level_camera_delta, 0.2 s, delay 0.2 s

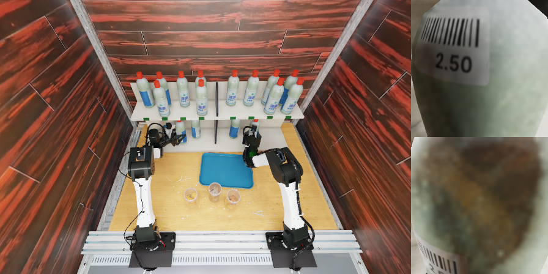R 296 806 686, 33 12 94, 94 -9 -32, 58. L -158 802 684, 82 6 57, 58 -10 -81, 58. Camera 902, -1 78 63, 100 1 0

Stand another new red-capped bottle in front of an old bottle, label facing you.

R478456448513483505489 L501461449511485500488
